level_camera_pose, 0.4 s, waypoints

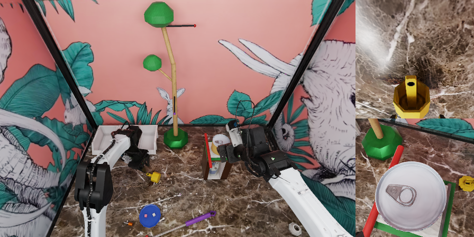R 203 600 426, -20 68 71, 96 -2 29, 91. L -171 807 447, 31 94 -10, 35 -2 94, 33. Camera 882, -1 71 70, 100 1 0
R551650357480568571596498529091 L457702362531594490535498594033

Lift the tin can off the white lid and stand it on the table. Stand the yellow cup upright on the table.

R547657364478567571595499530091 L459714360531594489534499594032
